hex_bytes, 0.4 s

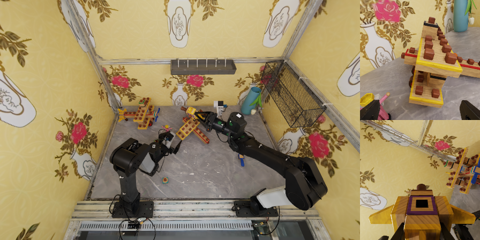R 78 548 492, -85 -4 53, 17 92 35, 30. L -46 763 508, 57 10 82, 78 23 -57, 88. Camera 882, -1 76 65, 100 2 0

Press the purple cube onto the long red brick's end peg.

800800800800800800FFF80689C91377285D8D7000
